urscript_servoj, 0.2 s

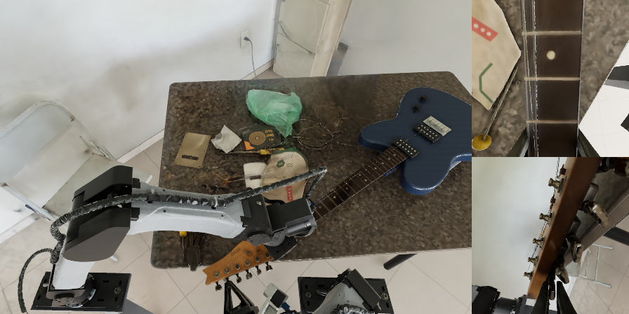R joints 124 148 61 -87 80 -118, 16 -40 19, 91 42 -2, 14 -35 -92, 10. L joints -78 122 91 -37 -10 -21, 127 -163 57, 24 -32 -91, -82 -57 -1, 40. Camera -122 -57 737, 59 1 -81, 2 -100 0
servoj([2.1716, 2.5864, 1.0675, -1.5244, 1.4035, -2.0589]) # right
rq_move(228) # right
servoj([-1.3680, 2.1319, 1.5891, -0.6462, -0.1711, -0.3629]) # left
rq_move(145) # left

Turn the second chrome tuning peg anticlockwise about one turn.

servoj([2.1698, 2.5836, 1.0711, -1.5391, 1.3908, -2.0478]) # right
rq_move(205) # right
rq_move(162) # left
